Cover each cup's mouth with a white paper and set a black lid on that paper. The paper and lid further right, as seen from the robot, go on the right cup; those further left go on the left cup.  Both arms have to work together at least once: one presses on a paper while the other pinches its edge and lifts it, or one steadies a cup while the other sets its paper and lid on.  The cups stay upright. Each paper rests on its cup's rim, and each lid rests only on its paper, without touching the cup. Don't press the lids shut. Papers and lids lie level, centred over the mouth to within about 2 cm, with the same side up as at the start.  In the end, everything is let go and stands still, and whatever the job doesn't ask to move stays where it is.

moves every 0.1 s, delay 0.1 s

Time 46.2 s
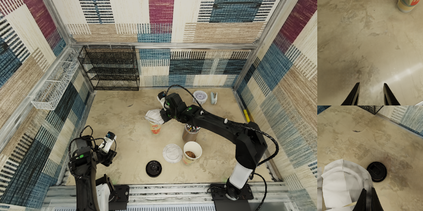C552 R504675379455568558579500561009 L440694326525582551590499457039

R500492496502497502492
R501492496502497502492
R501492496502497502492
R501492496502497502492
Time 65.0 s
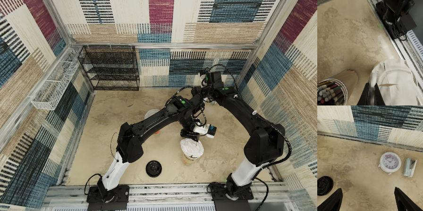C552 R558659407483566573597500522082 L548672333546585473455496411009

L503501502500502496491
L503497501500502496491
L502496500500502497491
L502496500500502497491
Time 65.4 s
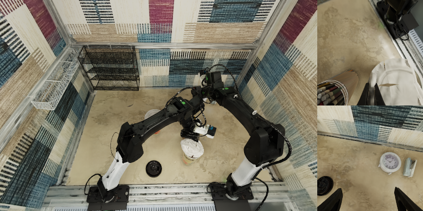C552 R558659407483566573597500522082 L548674333546585473455497411009

L502496500499502497491
L502496500499501497491
L502497500
L501497500
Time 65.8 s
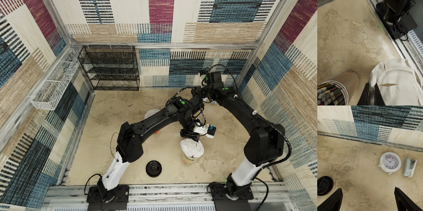C552 R558659407483566573597500522082 L548673333547584472454497411009

L501498499
hold
hold
hold
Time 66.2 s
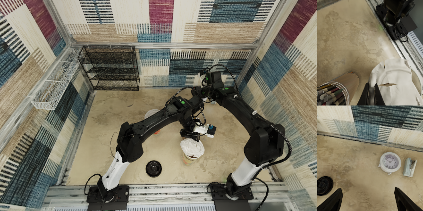C552 R558659407483566573597500522082 L549673333548583472454497411009

hold
L499499499501500500509
L500500499
L500499498
L501497498
L501496497
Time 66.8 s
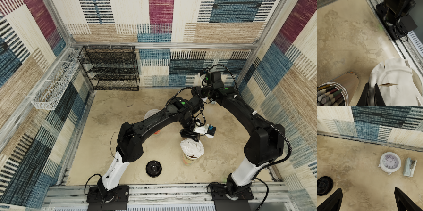C552 R558659407483566573597500522082 L549674333548583472454497411009

L501496497
L501496497
L501496497
L501495497
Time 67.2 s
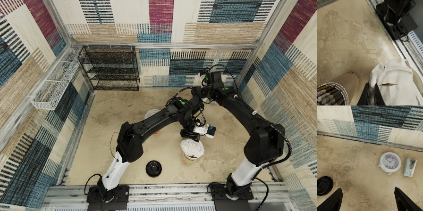C552 R558659407483566573597500522082 L549674333548583472454497411009

L501496497
L500495497
L500496497
L500496497
L500497499
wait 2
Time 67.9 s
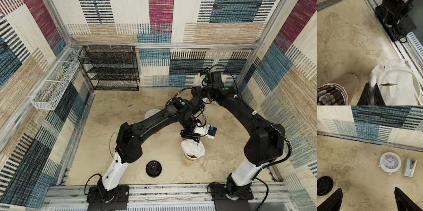C552 R558659407483566573597500522082 L549673332549583472454498411009

hold
hold
hold
L499490498499499500506
L498480495499498500500
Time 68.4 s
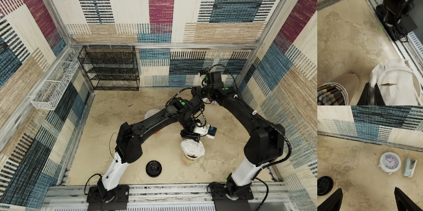C552 R558659407483566573597500522082 L549673332549583473454498411009

L496466490499496499500
L493459485499496499500
L488456478499495500500
L485454474499495500500
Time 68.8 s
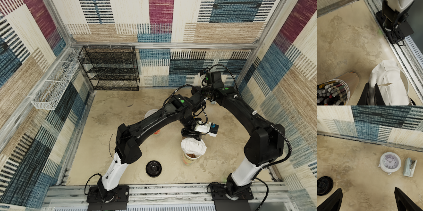C552 R558659407483566573597500522082 L549664330551582474457499410009

L483459471499495501500
L482465469498496501500
L483478472498497501500
L485489477498497502500
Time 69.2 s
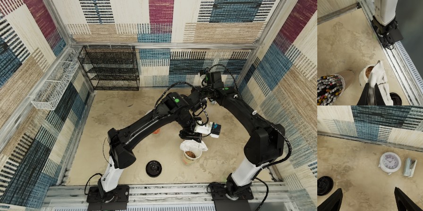C552 R558659407483566573597500522082 L545651321553582477460500408009

L487498483498498503500
L493501489
L496504492
L497504492
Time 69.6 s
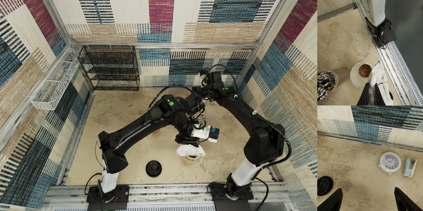C552 R558659407483566573597500522082 L540648315552582476461497408009

L497502492
L498500492
L499500493
L500501495
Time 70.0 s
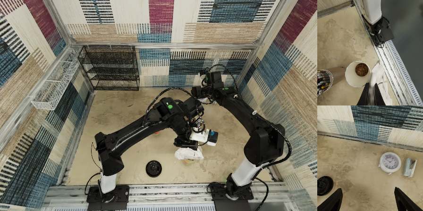C552 R558659407483566573597500522082 L538649312551583476461496408009

L501501498
L502501500
L502501501
L502501500
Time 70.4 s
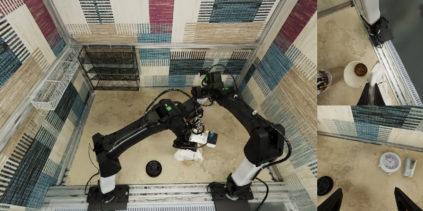C552 R558659407483566573597500522082 L538649311551583476462497408009

L502501500
hold
hold
hold
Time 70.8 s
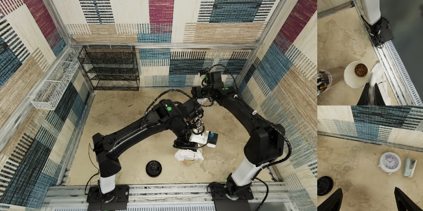C552 R558659407483566573597500522082 L539649311551582476462497408009

hold
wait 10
L499509494
L499517489
L499526487
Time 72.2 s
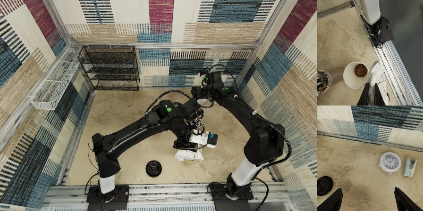C552 R558659407483566573597500522082 L538651310551583476462496408009

L504528491
L507530499502499496500
L509531505502499496500
L513528513502499495500
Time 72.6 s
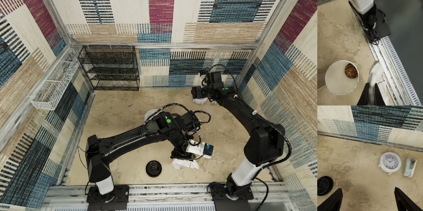C552 R558659407483566573597500522082 L536662305548584474461494408009

L515525519503499495500
L518517528503499495500
L519514535502500497500
L520513540
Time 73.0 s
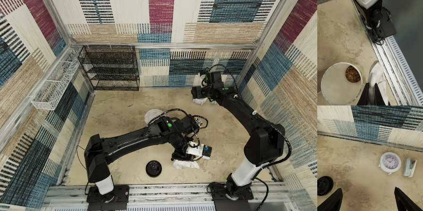C552 R558659407483566573597500522082 L538669309551583477462497407009

L521510538
L515505525
L511504519498503499500
L509505516498503500500
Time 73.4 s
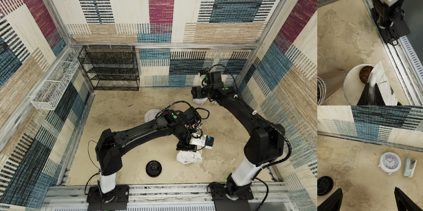C552 R558659407483566573597500522082 L543671320552583479463500407009

L508506517498502500500
L507508517497502501500
L506508514497502501500
L506507513497502501500
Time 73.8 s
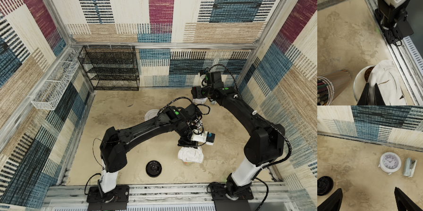C552 R558659407483566573597500522082 L546671324553582479463500407009

L504508511497502501500
L504508511497502501500
L504509511497501501500
L505509512497501501500
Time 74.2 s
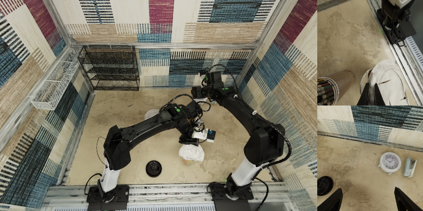C552 R558659407483566573597500522082 L547671327553582479463500407009

L504509509497501501500
L504508508497502501500
L502508506498502501500
L502507505
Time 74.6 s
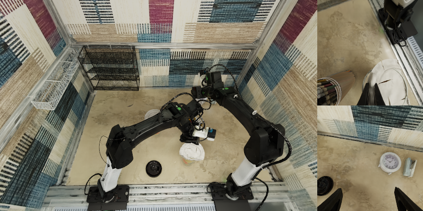C552 R558659407483566573597500522082 L548671328552582478462500407009

L501508505
L502508505
L502507504
L501505502
